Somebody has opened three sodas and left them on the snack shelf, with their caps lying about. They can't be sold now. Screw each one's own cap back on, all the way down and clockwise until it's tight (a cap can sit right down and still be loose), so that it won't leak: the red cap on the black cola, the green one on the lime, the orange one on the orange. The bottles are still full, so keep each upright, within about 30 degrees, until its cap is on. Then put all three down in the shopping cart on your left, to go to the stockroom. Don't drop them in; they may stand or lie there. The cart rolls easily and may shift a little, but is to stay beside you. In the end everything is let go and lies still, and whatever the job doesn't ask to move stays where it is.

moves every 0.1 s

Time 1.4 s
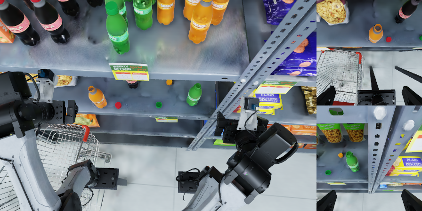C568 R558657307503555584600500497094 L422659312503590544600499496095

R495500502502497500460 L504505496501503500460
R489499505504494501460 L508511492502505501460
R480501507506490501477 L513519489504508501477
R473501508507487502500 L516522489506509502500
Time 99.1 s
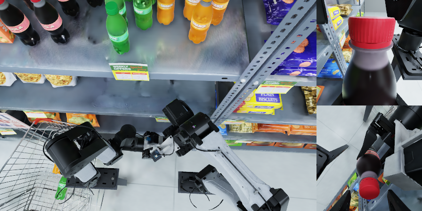C568 R512695291479598503443486581054 L509717292596528497497498400053

hold
hold
R498503499500500500484
R496506499500500500484
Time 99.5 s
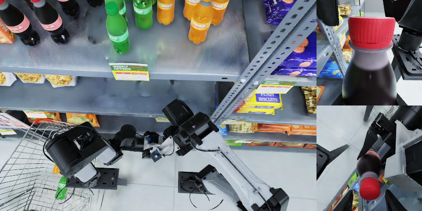C568 R512695291479598502442486580043 L509716292596528497497499400053

R496506499500501500469
R498506501500502500477
R500506501500502500488
R500506501500502500489
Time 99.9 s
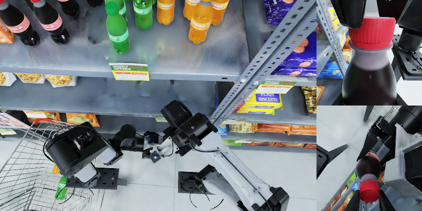C568 R511695291479598503441485580028 L509716292596528497497499400053

R500506501500502500489
R500506501500502500489
R500510500
R500512500
R499510500498508500490 L501496500
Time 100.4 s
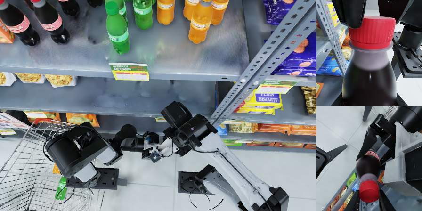C568 R511697291479598504442484580028 L508718292595531497498497400053

R500507499496515500490 L502494500502501497490
R500505499491532500490 L503492500502501496490
R501505499488547500490 L503492500502501496490
R501505499485559500490 L503491501502501496490
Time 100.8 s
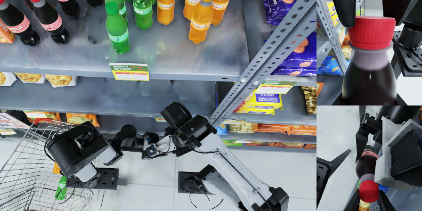C568 R511697291479598504467489594028 L508719292595531497498497400053

R501505499483565500490 L503491501502501496490
R502505499482569500490 L503492501502501496490
R502505499482572500490 L503492501502501497490
R502504499482574500490 L503492502502500497490
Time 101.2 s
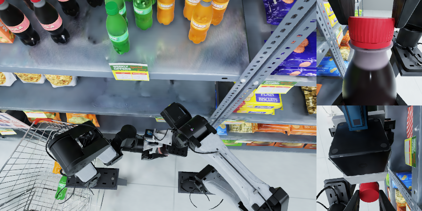C568 R511697290479598502516501599028 L508719290595530495495497400053

R500500500500500500490 L502492504502499497490
R500500500500500500490 L503492508503496498490
R500500501501495500490 L503492509504496498490
L502493504502499498490
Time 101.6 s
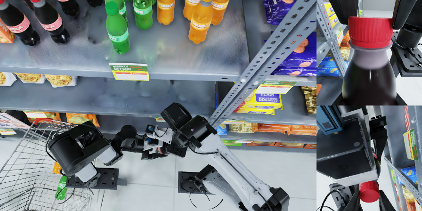C568 R511697290479598503530503595028 L508718291595530495496497400053

R499501498 L502493504502499498490
R499501498 L502494503
R499502498 L502494502
R499502497 L502494502
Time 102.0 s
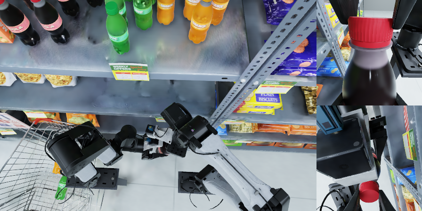C568 R511697290479598504530503595028 L508718291595530496496497400053

R499502497 L502495501
R499503497 L502495501
R499503497 L502496501
R499503497 L502496501
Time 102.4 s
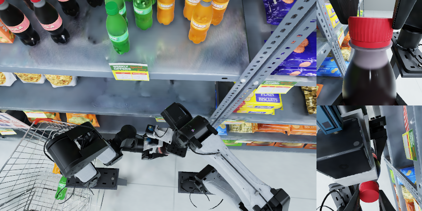C568 R511696291479598504530503595028 L508718291595530496496497400053

R500503497498500499516 L502496501
R499503497498500500516 L502496501
R500503496497500499512 L502497501
R500500500500500500500 L500500500500500500490
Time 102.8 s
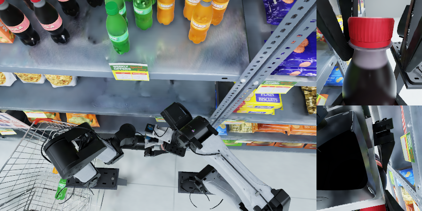C568 R510696291477597506531502595042 L511711293598522498497503400053

R500500500500500500500 L500500500500500500490
hold
R502503498 L500504499
R503503496497500498500 L499507499
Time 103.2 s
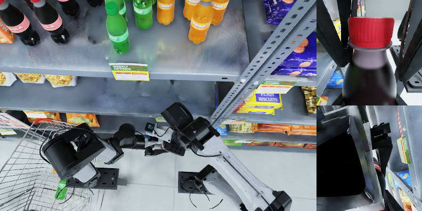C568 R509695293475596509531499595042 L512709294598519498498503400053

R503503495497500498500 L498509498500501503490
R503504494496500498500 L498510498500501503490
R504504494496500497500 L498510498500501503490
R504504494496500497500 L498510498500501503490
R505497494496500498500 L497514498500501503490
R506490493496500498500 L496518498500501503490
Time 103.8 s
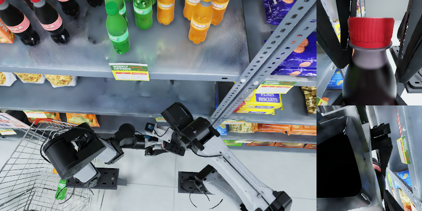C568 R509695293475596509531499595042 L512708294598518498497505400053

R506490494496500498500 L496518498499500503490
R505486494497499498500 L494523499497499505490
R505484494 L492527499495498507490
R505483494 L491531499493498508490
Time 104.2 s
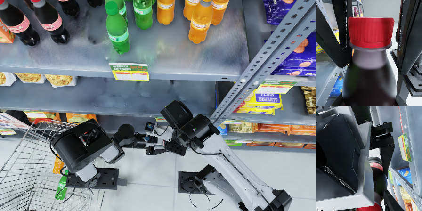C568 R510692292477597506531501595042 L513707294599512497496511401052

R505484495 L490536498491498510490
R503487497 L489536497490498511490
R503487499 L489533496491498510490
R502487500 L489530496492499509490
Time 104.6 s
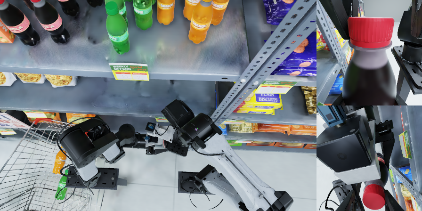C568 R511690291478597505531502595042 L513709295599514498496510401052

R502485500 L489532495492499508490
R501486500 L490530495492499508490
R501489499 L491523495494499506490
R500493499 L492514496496498504490
